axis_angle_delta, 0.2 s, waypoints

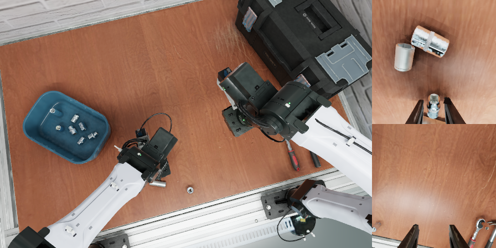R 265 -167 165, 23 6 -97, 26 -97 1, 40. L 194 88 16, 0 1 -100, 2 -100 -1, 22. Camera 153 -1 768, 20 -6 -98, -25 -97 0

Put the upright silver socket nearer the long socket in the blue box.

right position: 0.0 -0.1 0.0; rotation: 0.47 -0.88 0.01 0.5; gripper: 4.1
left position: 0.0 0.0 0.1; rotation: -0.94 -0.10 -0.33 0.2; gripper: 0.2
